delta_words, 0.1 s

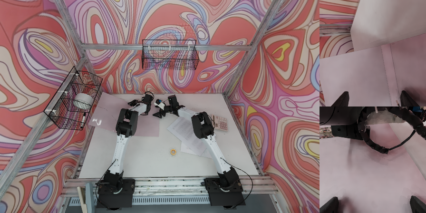R -30 856 651, -89 42 18, 20 0 98, 88. L -230 834 676, -79 44 44, 40 90 -19, 64. Camera 873, 1 78 63, 100 -1 0

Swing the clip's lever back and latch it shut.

R right 6 down 14 tipnear 2 cw 2 tipright 3 open 1 L left 7 up 32 near 12 tipnear 2 open 1
